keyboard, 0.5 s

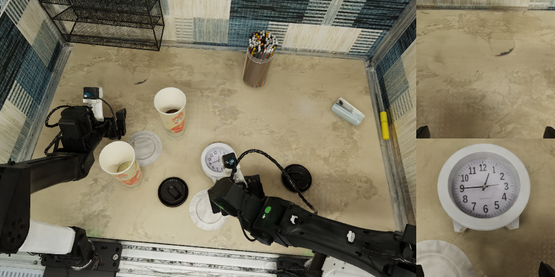R 66 758 216, -19 77 60, 95 -1 30, 93. L -294 741 439, 9 47 88, 100 -1 -10, 93. Camera 834, 1 90 43, 100 -1 0

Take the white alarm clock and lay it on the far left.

R> f1 w1
